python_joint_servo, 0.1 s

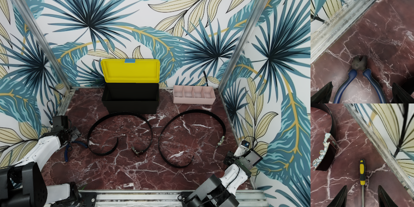R joints -56 57 23 -18 -16 -18, 181 -491 65, 53 -33 -78, -53 -85 0, 45. L joints 12 75 41 -27 -15 -28, 285 406 77, 39 34 -86, 68 -74 1, 92. Camera -106 -59 894, 62 -2 -79, -1 -100 2
right.servo_j([-0.976, 0.993, 0.395, -0.311, -0.273, -0.317])
right.gripper.move(0.045)
left.servo_j([0.210, 1.313, 0.713, -0.476, -0.262, -0.488])
left.gripper.move(0.092)

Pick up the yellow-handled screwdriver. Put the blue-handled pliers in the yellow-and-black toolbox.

right.servo_j([-0.993, 1.110, 0.328, -0.059, -0.322, -0.377])
left.servo_j([0.237, 1.384, 0.645, -0.291, -0.233, -0.430])
left.gripper.move(0.093)
